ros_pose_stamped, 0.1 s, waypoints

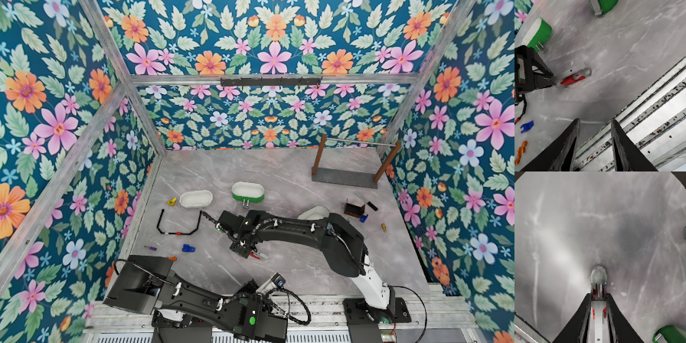R 214 123 50, 19 15 -97, 87 -48 9, 21. L 64 73 76, 64 -16 -75, -64 -66 -41, 40. Camera -114 71 888, 63 0 -78, -2 -100 -1
right_pose: {position: {x: 0.2136, y: 0.1229, z: 0.0500}, orientation: {x: -0.852, y: -0.510, z: -0.118, w: 0.015}}
right_gripper: {position: 0.0210}
left_pose: {position: {x: 0.0635, y: 0.0729, z: 0.0765}, orientation: {x: -0.841, y: 0.409, z: -0.346, w: 0.073}}
left_gripper: {position: 0.0404}

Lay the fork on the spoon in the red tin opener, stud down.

right_pose: {position: {x: 0.2198, y: 0.1350, z: 0.0443}, orientation: {x: -0.843, y: -0.520, z: -0.135, w: 0.017}}
right_gripper: {position: 0.0000}
left_pose: {position: {x: 0.0635, y: 0.0722, z: 0.0768}, orientation: {x: -0.841, y: 0.409, z: -0.347, w: 0.071}}
left_gripper: {position: 0.0405}
